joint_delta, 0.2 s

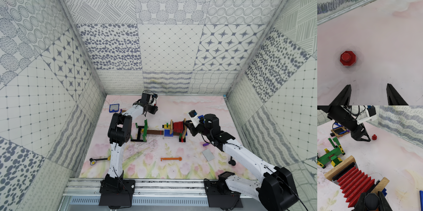R joints 22 69 43 -6 -16 -10, 327 -113 197, 64 58 -51, 67 -74 0, 17. L joints -16 128 96 -17 11 12, 547 108 62, 53 -38 -75, -55 -84 4, 54. Camera -95 65 906, 62 1 -78, 1 -100 0

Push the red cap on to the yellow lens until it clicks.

R500500500500500500483 L508532525553428434501
